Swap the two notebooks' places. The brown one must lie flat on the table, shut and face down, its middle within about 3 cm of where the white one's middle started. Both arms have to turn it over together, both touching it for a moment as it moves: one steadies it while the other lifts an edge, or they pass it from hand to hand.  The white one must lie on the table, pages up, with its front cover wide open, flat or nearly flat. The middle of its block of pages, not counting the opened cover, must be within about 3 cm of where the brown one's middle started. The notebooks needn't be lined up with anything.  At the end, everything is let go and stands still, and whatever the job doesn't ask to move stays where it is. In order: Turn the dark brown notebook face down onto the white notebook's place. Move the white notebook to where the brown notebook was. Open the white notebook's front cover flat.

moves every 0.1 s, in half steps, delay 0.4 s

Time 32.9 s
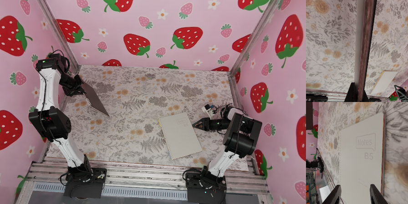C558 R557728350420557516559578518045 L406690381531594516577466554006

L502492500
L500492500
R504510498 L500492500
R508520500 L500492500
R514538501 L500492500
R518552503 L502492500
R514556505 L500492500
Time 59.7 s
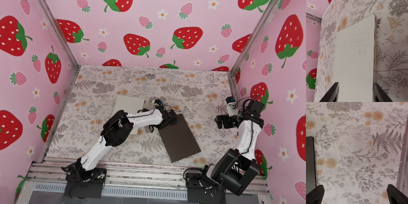C558 R591709353487583555598502521095 L480729372443555561566575494050

L491516482498506502500
L493534470500510498500
L500538464504512492500
L513526475505512486500
L525518487507510484500
L524522493501506484500
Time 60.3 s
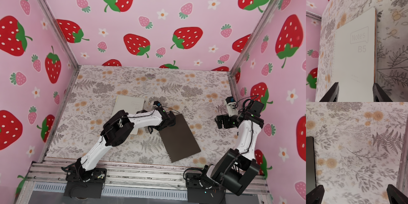C558 R591709353487583555598502521095 L478733370441554560563577492050

L522528493499504488500
L520526493495502486500
L520526493493500486500
L518526491491500486500
L517526489491498486500
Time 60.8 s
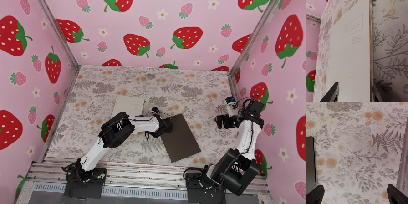C558 R591709353487583555598502521095 L476738367444551566562578492049

L517526489491498486500
L517526489491498486500
L517526489491498486500
L517526489491498486500
L516524491493498486500
L512524491493498488500
L506524492493498488500
L496524494491498486500
L488524495491498488500
L482524493489500488500
L476522495488498493500
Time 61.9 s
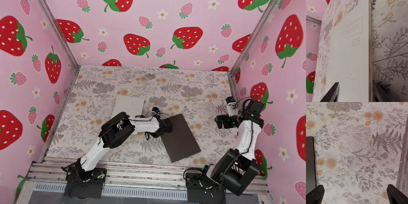C558 R591709353487583555598502521095 L476738367445550567562578492049

L472516495486498495500
L470510495486496499500
L468504494484498501500
L468500492484498501500
L466494492484498503500
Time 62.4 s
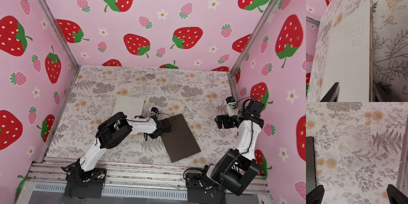C558 R591709353487583555598502521095 L475738368449551569567574494049

L464490494486498505500
L466480494488500509500
L466470494490500510500
L468460496493500512500
L466448498495500516500
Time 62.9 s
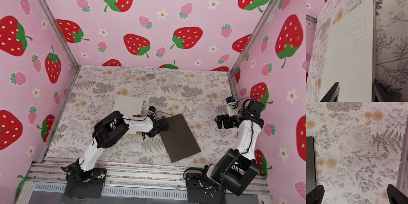C558 R591709353487583555598502521095 L472738368450554567569572493048

L464438500497500520500
L462430500501500524500
L460420504504502532500
L460410508508502538500
L462410510508502536500
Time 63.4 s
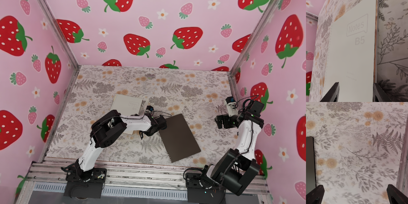C558 R591709353487583555598502521095 L468737368447555565565575490048

L466418508508500534500
L472436505507500526500
L480450503505500518500
L484462503505500512500
L488468503502500510500
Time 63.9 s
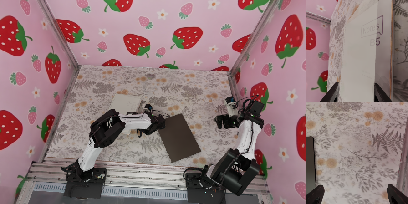C558 R591709353487583555598502521095 L464729368440546565554584491048

L490470502502500508500
L492472502502502508500
L492472504502502508500
L492472504502502506500
L492472504502502506500
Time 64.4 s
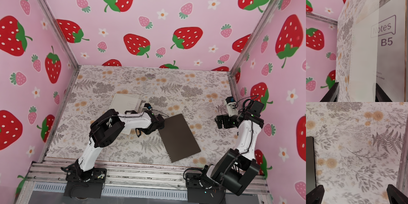C558 R591709353487583555598502521095 L462726368437541566548587492048

L492472502502502506500
L492472502502500506500
L492472502502500506500
L492472502502502506500
L492472504502502506500
L492472504502502506500
L492472504502502506500
L492472504502502506500
L492472502502500506500
L494474502502500506500
L496476500
L498480502
L500482502
L500482502
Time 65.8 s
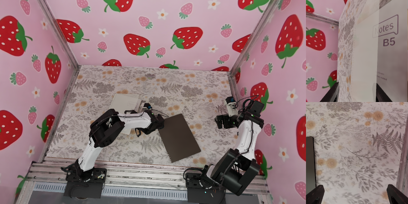C558 R591709353487583555598502521096 L461725368436540566546588492048

L500482502
L500484502
L498484500504502502493
L496482500504506504493
L488480499504512508482
L484480497504516510486
L482472501502514492485
L484466507499512474492
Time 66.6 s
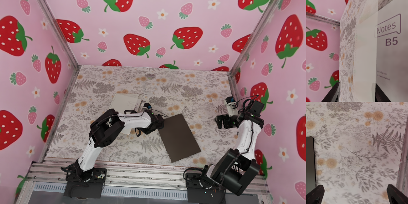C558 R591709353487583555598502521096 L461724369436538566545589492044

L481456513494508452493
L483458515487506437500
L477460517481506429500
L471462519478508427500
L465466520476510425500
